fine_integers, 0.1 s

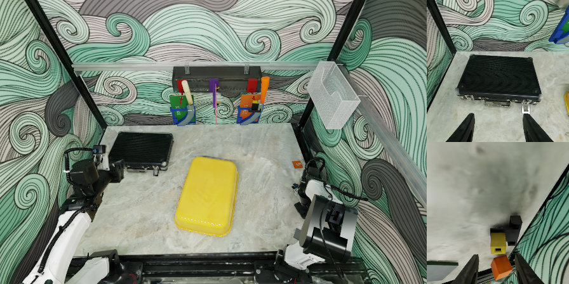R 196 -469 43, -13 -41 -90, 31 -88 35, 38. L 338 325 230, 91 1 -42, 1 -100 0, 52. Camera -126 -55 908, 64 0 -77, -1 -100 0
19560,-46902,4342,27033,4000,-2648,3826,33827,32548,23011,-26419,-107,-16864,5188

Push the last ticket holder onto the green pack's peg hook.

19874,-47419,3081,27121,3997,-2423,3802,33819,32550,22994,-26423,-106,-16863,5178
